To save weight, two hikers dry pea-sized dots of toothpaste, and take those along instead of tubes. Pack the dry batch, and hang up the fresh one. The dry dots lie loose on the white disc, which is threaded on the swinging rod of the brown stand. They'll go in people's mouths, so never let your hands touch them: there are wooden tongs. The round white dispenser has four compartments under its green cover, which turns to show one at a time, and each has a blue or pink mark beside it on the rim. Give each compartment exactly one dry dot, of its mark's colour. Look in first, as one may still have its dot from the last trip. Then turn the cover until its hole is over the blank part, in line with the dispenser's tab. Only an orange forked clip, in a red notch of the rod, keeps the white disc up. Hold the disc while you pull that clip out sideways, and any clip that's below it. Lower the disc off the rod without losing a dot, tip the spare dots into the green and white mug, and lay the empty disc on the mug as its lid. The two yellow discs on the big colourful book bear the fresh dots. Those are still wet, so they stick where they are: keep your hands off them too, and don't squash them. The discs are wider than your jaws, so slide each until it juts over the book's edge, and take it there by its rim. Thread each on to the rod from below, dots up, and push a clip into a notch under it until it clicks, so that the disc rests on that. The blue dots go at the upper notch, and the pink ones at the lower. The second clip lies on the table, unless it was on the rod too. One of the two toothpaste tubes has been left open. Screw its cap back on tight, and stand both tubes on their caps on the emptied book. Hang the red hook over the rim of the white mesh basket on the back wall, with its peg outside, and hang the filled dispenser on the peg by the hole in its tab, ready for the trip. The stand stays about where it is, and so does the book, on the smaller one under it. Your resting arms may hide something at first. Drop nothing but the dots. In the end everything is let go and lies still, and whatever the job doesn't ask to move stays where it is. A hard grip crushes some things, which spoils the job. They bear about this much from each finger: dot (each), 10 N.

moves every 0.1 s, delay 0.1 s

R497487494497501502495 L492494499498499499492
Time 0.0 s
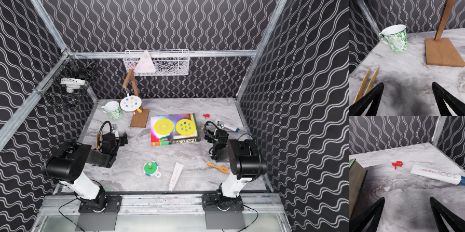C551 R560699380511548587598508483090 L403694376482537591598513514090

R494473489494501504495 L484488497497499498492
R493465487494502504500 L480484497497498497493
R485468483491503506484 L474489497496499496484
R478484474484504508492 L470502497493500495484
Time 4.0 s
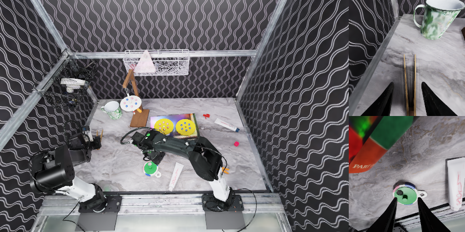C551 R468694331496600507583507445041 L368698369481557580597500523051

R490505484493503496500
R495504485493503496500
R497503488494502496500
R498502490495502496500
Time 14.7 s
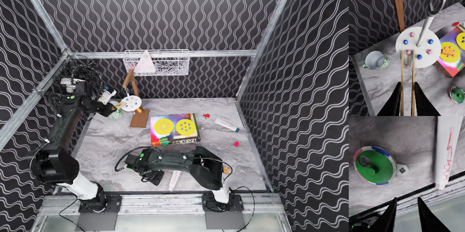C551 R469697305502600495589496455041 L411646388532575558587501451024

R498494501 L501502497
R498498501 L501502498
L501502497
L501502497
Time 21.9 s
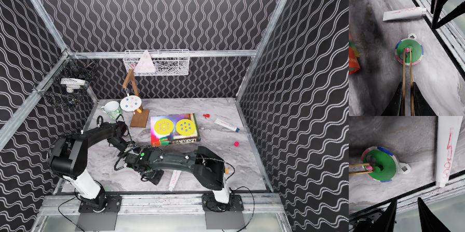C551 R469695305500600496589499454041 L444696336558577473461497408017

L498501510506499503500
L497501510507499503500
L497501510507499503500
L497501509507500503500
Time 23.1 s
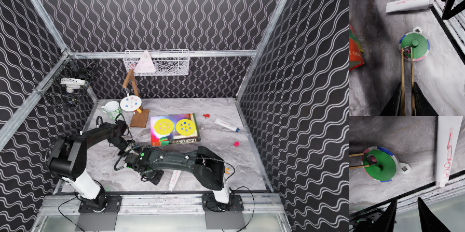C551 R469695305500600496589499454041 L443697339555581479463501407020

L503466503514500495500
L503463505515499495500
L502465505513499495500
L502473504510499496500
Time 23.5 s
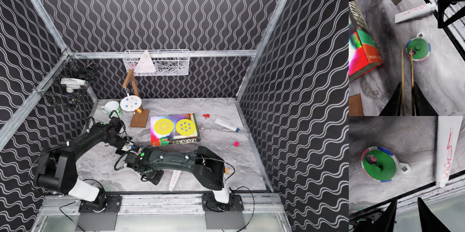C551 R469695305500600496589499454041 L444685340558581494464519409020

L499472507506492496500
L497471511502486495500
L495468514499480494500
L494464517499476493500
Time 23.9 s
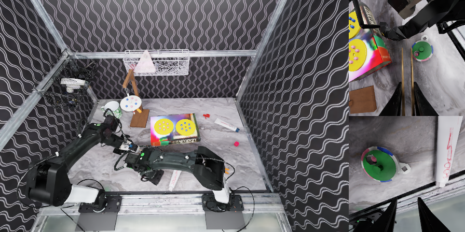C551 R469695305500600496589499454041 L443677341560580504470527408020

L493463518497474493500
L493464518496473492500
L493464519496472492500
L492465519496472492500
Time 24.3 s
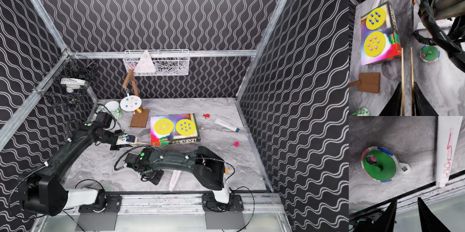C551 R469695305500600496589499454041 L440667345561577518495527404020

L491464519497472493500
L489464521497471493500
R494502513 L489468519498474494500
R488504527 L489472518498476495500
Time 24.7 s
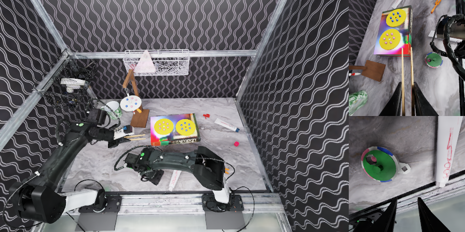C551 R469696305500600496589498454041 L437657349559574532525521405020

R482505538 L490475517499478495500
R484501533 L492481515500483497500
R485501531500498502500 L491478516501482496500
R485504531500497502500 L490474519501481496500
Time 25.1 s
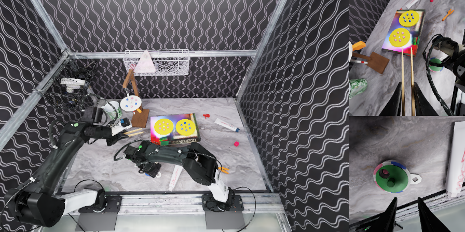C551 R465699315501600496588497452041 L435653350556573538540517410020

R484505529500497502500 L491473519502482496500
R490511520500497502500 L489470520502479496500
R494515509500497502500 L488470521501476495500
R494510503501497502500 L487468523501473495500
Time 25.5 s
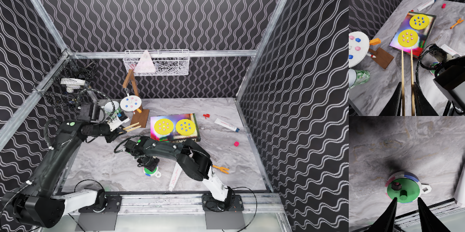C551 R462702323501600495588497453041 L433648354551573546555514418020

R494507502 L486466524501472494500
R494503502 L487470525500471494500
R495501502 L487474527499471494500
R495500502501499502495 L487480530498470494500
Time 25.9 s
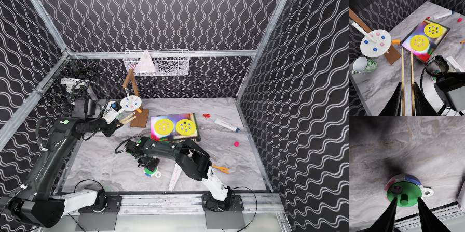C551 R462704323501600495589497454041 L429639358541571558575510435020

R496500502500499502495 L487484532498470495500
R497500502500499502494 L488491534498472496500
R497500501500499501494 L490495537498474496500
R498501500500500501494 L492497530499481498500
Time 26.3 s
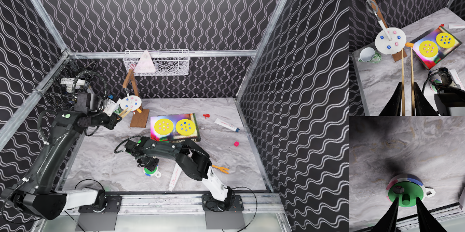C551 R461704323500600496589498455034 L426636364528573563590503456020

R499501500500500500494 L495499528500487499500
R499500500500500500494 L498500524501492500500
R500500499500500500494 L501500524501495500500
R500499500500500500494 L502500523501497501500
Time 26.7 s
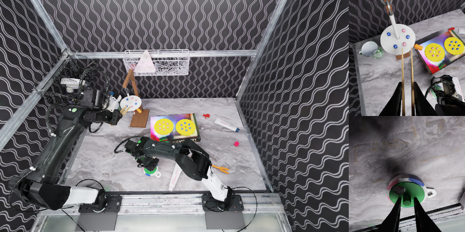C551 R461705323499600496589499455025 L425639369522576561594500467020

R500499500500500500494 L502499522502498501500
R500499500500500500494 L501497520503498501500
R500499500500500500494 L501497519503498501500
R500499500500500500494 L501496519503498501500
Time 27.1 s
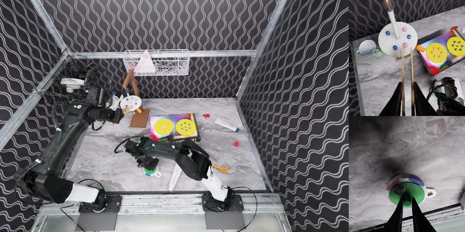C551 R461705323499600496589499455017 L426642372520578559595500468020

R500499500500500500494 L501495517504499501500
R500499500500500500495 L500494514504499500500
R500499500500500500495 L500493513504499500500
R500499500500500500507 L500493513504499500500
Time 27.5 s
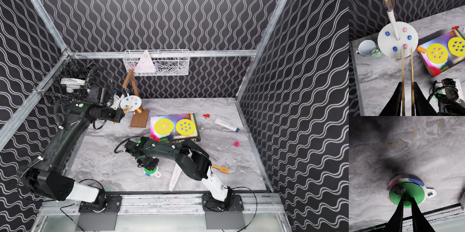C551 R461705323500600496589499455016 L426642374520579559595500468020

R500502500 L500493513504499500500
R500504500 L499494511504499500500
R500504500500486500500 L499495509504499500500
R500504500500471500500 L499496506503499500500
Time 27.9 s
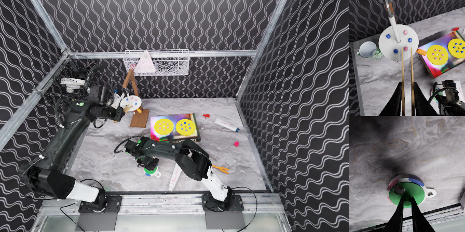C551 R461705323500600496590499456016 L426641375520578560595500468020

R500504500500459500500 L500497504
R500504500500452500500 L500498503
R500504499500449500500
R500504499500448500500
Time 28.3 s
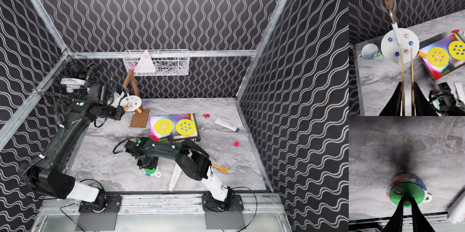C551 R461705324501600496600499491016 L426640377519576562595501469020

R499504499500447500500
R499504499500447500500
R499504499499446500500
R499504499499446500500
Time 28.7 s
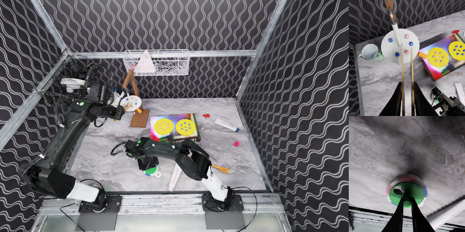C551 R461705324503600497592498540016 L426640377519576562595501469020

R499504499499461500500
R499504498499476501500
R499504498499488501500
R499504498499493501500
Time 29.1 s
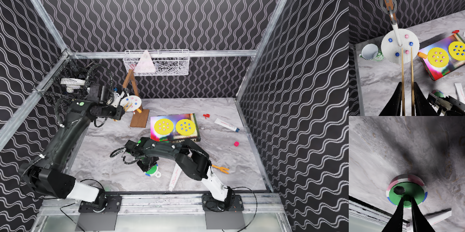C551 R461705324504600498572498570016 L426640377519576562595501469020

R499504498499496501500
R499504498
R499504498
R500504498
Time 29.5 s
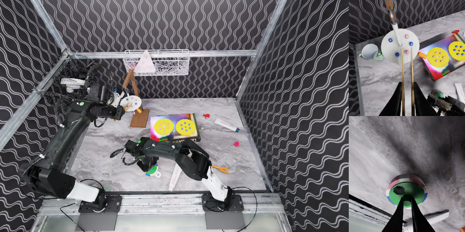C551 R461705324504600499568498573016 L426640377519576562595501469020

R501504498
R501504499
R501504499
R501504498
R501504498
R501504498
R501504499
R501504498499501500515
R501504498499501500515
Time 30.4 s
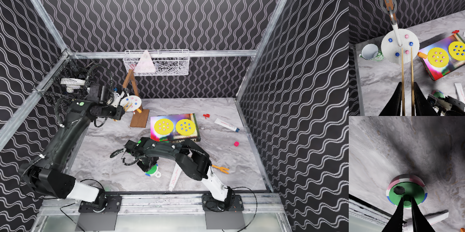C551 R461705324503600499568499574018 L426640377519576562595501469020

R500502499499501500510
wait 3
R501490497502501503500
R503483495504501504500
R505477494505501506500
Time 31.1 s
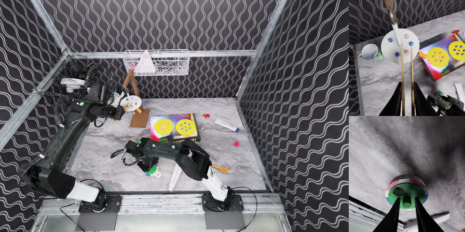C551 R462706324503600499568499573030 L426640377519576562595501469020

R505474496505501506500
R501472496507501508500
R499472496508500510500
R500475496509500509500
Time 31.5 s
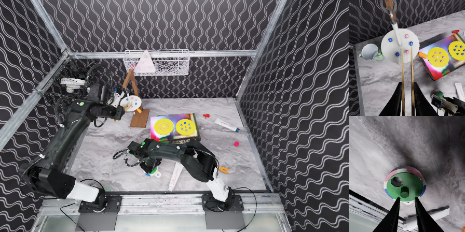C551 R465703322500600500569500573030 L426640377519576562595501469020

R499476498509500509500
R498477500510501509500
R498478501510501509500
R499477501510501509500
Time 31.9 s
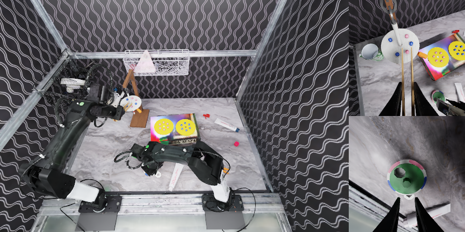C551 R467701319496600503568500573030 L426640377519576562595501469020

R497478503509501508500
R495480504508501507500
R494483505507501505500
R496485505506501504500
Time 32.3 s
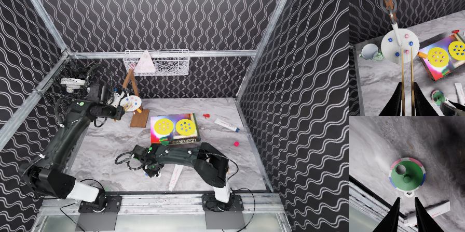C551 R468699318492599507568501573030 L426640377519576562595501469020

R497485504505501504500
R497485504505501504500
R497486503505501503500
R498490503503500502500
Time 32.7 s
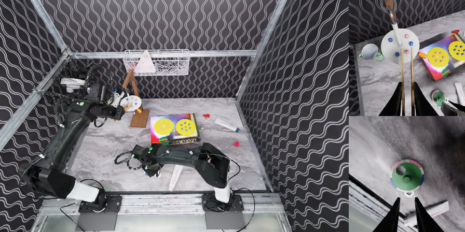C551 R467697319490599510569500573030 L426640377519576562595501469020

R499496502
R499499502
hold
hold
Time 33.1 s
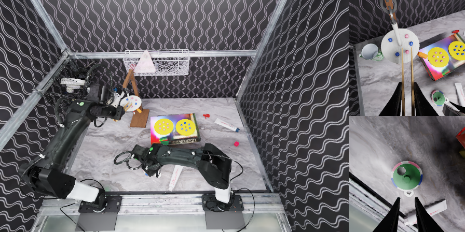C551 R467696319489599512569499573030 L426640377519576562595501469020

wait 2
R513499506497502497500 L500501500499500501500
R528499511494504494500 L500502500498500501500
R536499512491504492500 L500503500497500501500
R543498511489504491500 L499504500
R546498507488503490500 L499504499
R544499503487502491500 L499502499
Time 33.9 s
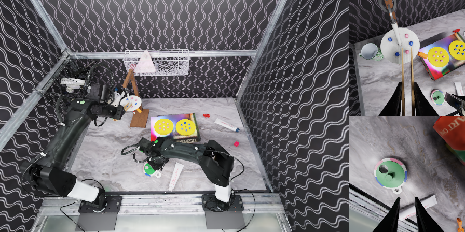C551 R476695325496600508574498568030 L426641377519578560595501469020

R531500498490500493500 L500506501498500501500
R518501493492498496500 L501510503497500501500
R509501490494497498500 L501515504496500501500
R506500490495497499500 L501516505495500502500
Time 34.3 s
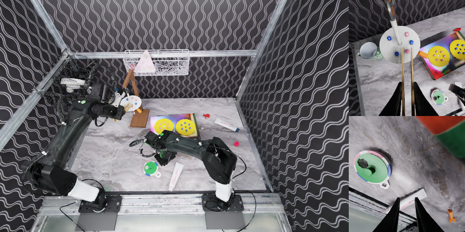C551 R484695329502600502576497566030 L426643378519579558595500469020

R505500491495498499500 L500511503497500501500
R505500491496499499500 L500507501
R504500492497499499500 L499502500
R503501495
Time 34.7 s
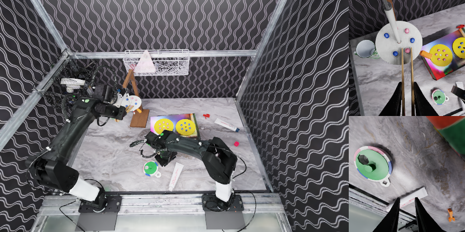C551 R485695327502600499575499566030 L426646379518581556595500469020

R503502497
R502503498
R501502499
hold
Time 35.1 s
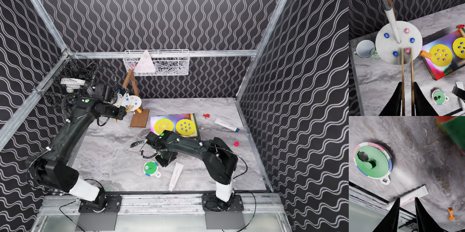C551 R486695326503600498574499567030 L426646379518581556595500469020

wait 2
L500501499499500500495
L500501499499500500495
L500501499500500500495
hold
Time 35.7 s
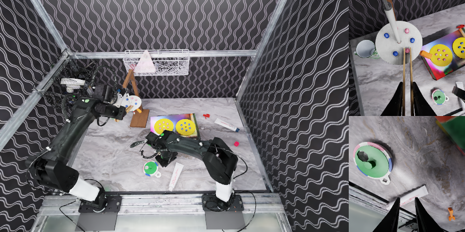C551 R486695326503600498574499567030 L426646379518581556595500469017

hold
hold
L499486494504500499500
L497472489508500498500
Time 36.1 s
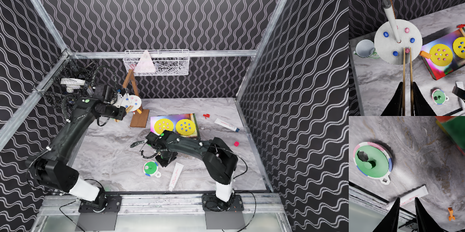C551 R486695326503600498574499567030 L426646379518581556595500469017

L497472489508500498500
L495471479509500498500
L494475472509501498500
L494483475506501499500
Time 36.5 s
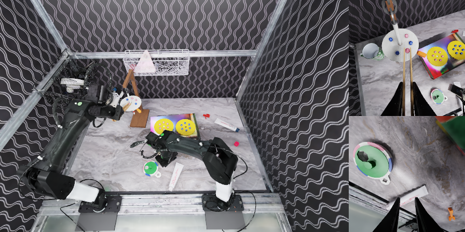C551 R486695326503600498574499567030 L425639374519576562595501469017

L499495473504502500500
L504510471501504501500
L506523465498505502500
L506514476500504501500
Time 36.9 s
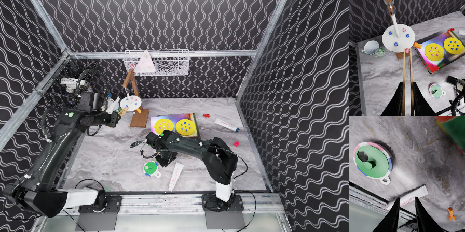C551 R486695326503600498574499567030 L425639364521575563594501467017

L506510479502504501500
L506513478502504501500
L508521471501505502500
L506514478501504501500
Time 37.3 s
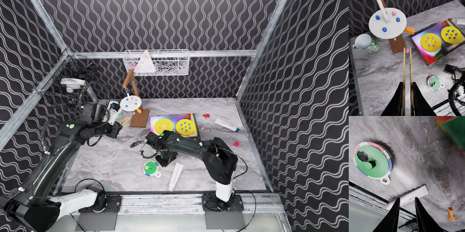C551 R486695326503600498574499567030 L427646354523577560592502462017

L505513479502503501500
L505515478502503500500
L506523470500504501500
L504515478
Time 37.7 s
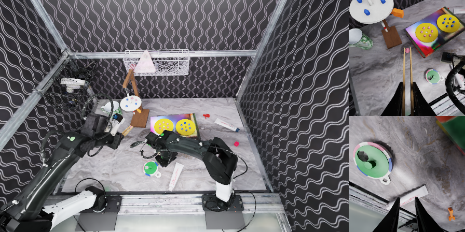C551 R486695326503600498574499567030 L429653345525578558590503456017

L504515479501502500500
L504518477500503500500
L505525471499504501500
L503517478
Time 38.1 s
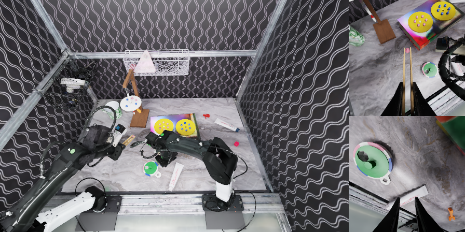C551 R486695326503600498574499567030 L431660336528578555587503451017

L502518479500502500500
L501521477499502500500
L502527471498503501500
L502519478
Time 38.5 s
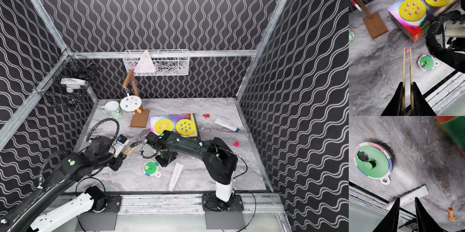C551 R485695326503600498574499567030 L433667327531579552584503445017

L500520478499501501500
L498523477498501501500
L498531471497503501500
L497523478
